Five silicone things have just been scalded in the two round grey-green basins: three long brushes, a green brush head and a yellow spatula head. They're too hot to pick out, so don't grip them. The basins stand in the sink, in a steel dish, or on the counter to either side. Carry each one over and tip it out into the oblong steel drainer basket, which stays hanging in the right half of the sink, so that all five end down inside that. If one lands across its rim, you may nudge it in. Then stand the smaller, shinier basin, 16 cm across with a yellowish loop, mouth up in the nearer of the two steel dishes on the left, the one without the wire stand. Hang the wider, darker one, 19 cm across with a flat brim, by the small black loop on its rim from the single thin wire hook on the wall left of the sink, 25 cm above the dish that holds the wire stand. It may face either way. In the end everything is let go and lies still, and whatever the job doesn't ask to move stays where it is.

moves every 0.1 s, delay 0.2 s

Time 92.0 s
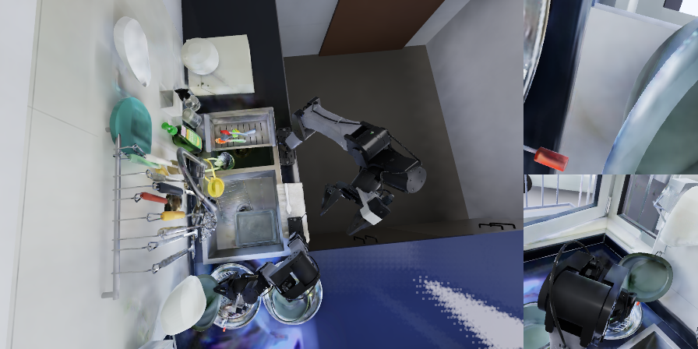C580 R543638244438518424422477559092 L444735173403518485487406470014

L500506503501504500490
L501506503501504498490
L501506503501503498490
L501506503501503498490
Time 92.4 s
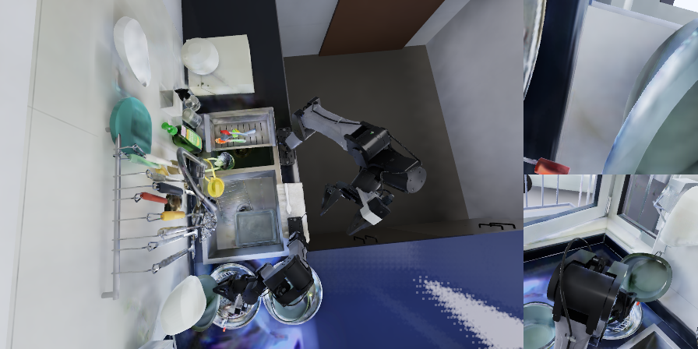C580 R543638244438518424422477559092 L443736173402515487489405470014

L501506503501503498490
L501506503501503498490
L501506503500503498490
L501506503500502498490
L501506503
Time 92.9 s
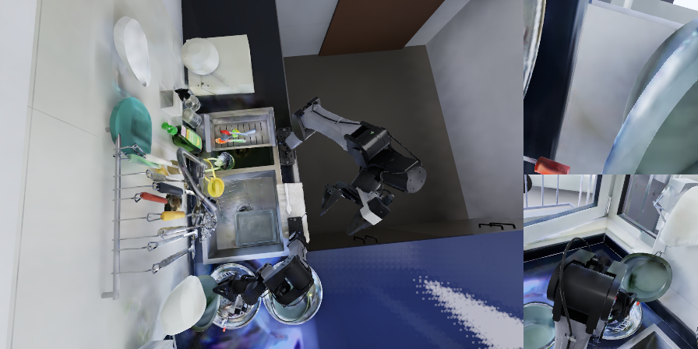C580 R543638244438518424422477559092 L444736173402515489489405470014

L501506503
L501505502
L501505502
L501504501500500499514
L500502500
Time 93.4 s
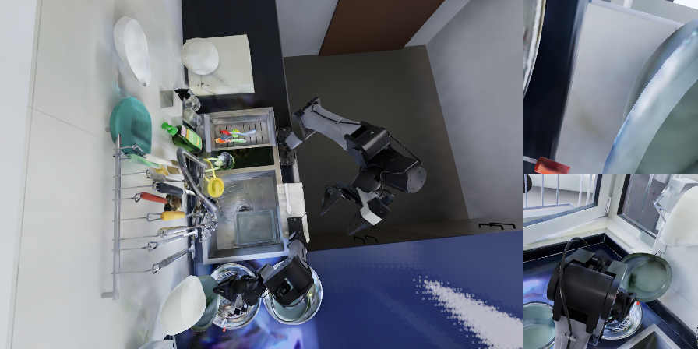C580 R543638244438518424422477559092 L444736173402515489489405470014

L500502500500500500514
L501499495501497500500
L502498492502495501510
L502496491502494501509
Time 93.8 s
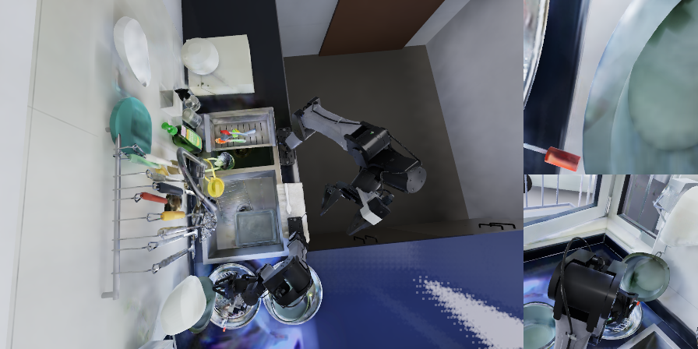C580 R543638244438518424422477559092 L444737175401516494486405472028

L512492492502493501507
L523488492502493500500
L534476493502492497516
L539461492500492495515
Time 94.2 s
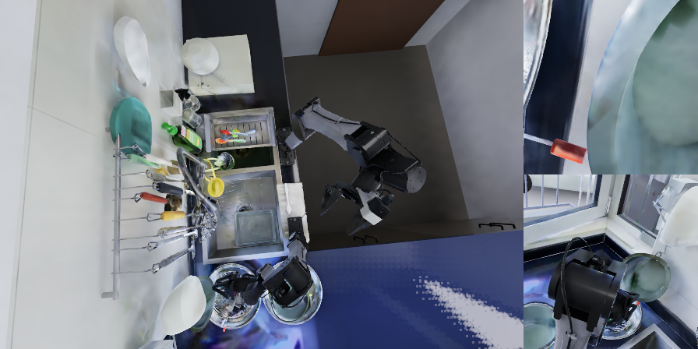C580 R543638244438518424422477559092 L445738176402517497485405471038

L539453495500493491529
L542463498503494485521
L530488499508494484511
L518503497509494487500
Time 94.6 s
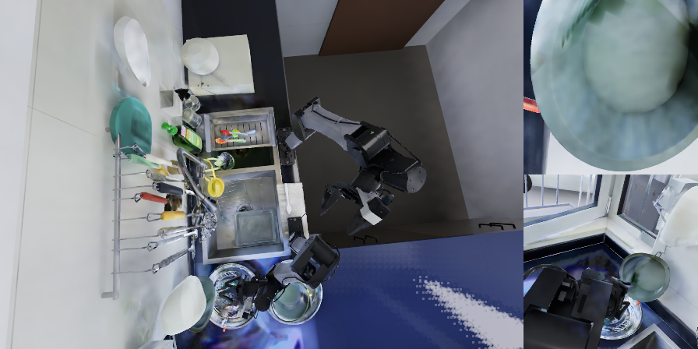C580 R543638244438518424422477559092 L458721176402519493483404477074

L509515497510495490500
L506510494507494493500
L504500490503493497500
L503495488501492499500
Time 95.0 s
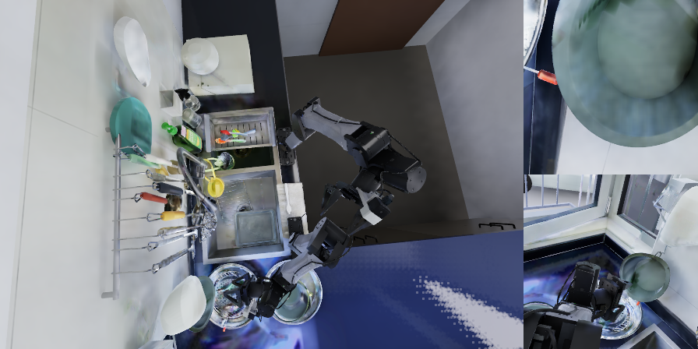C580 R543638244438518424422477559092 L461723178404528496474408472074

L502492487500493500500
L501491488499493501500
L500491491499495501500
L500494495499496501500
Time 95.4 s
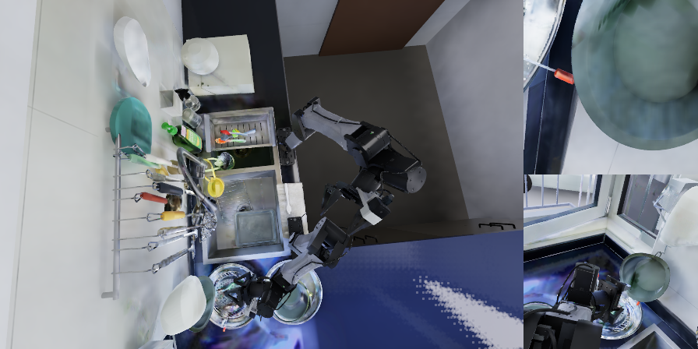C580 R543638244438518424422477559092 L462723177405531495472409469074

L500495497
L500497499
L499498501
L499499501
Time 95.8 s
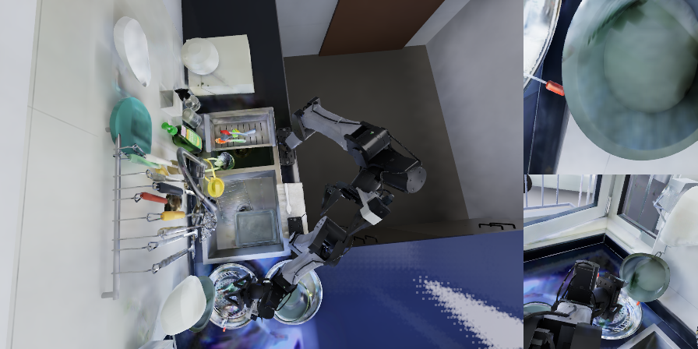C580 R543638244438518424422477559092 L462722175405531491473409468074

L499499501
hold
L499499502
hold
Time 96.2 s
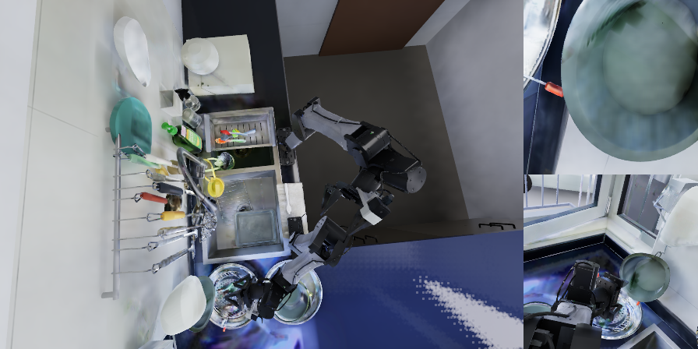C580 R543638244438518424422477559092 L462722175405531490473409468074

hold
hold
hold
hold
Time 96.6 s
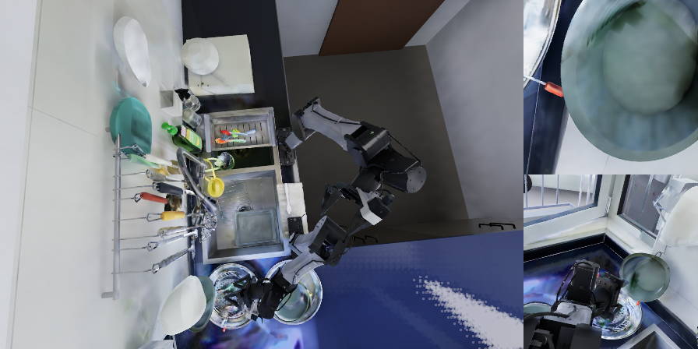C580 R543638244438518424422477559092 L462722175405531490474409468074

hold
hold
hold
hold
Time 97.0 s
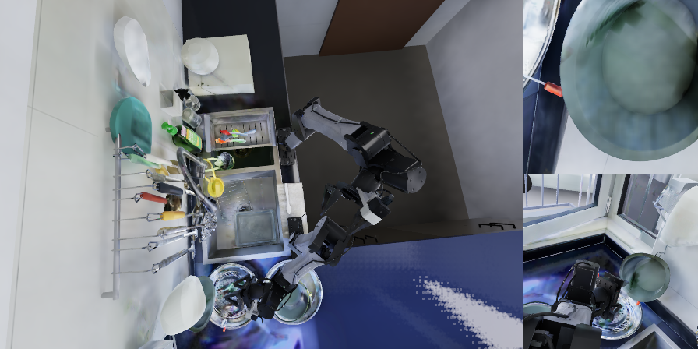C580 R543638244438518424422477559092 L462722175405531490474409468074

hold
hold
hold
hold
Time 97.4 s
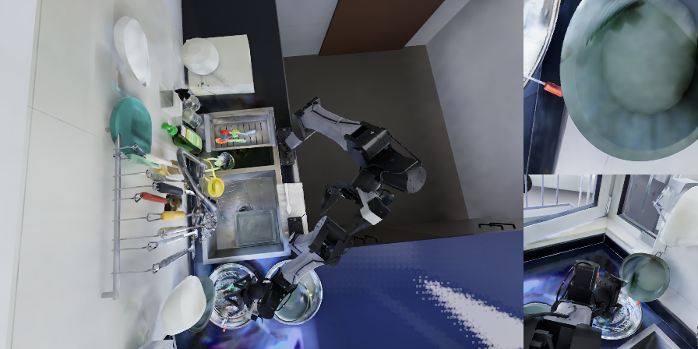C580 R543638244438518424422477559092 L462722175405531490474409468074

done
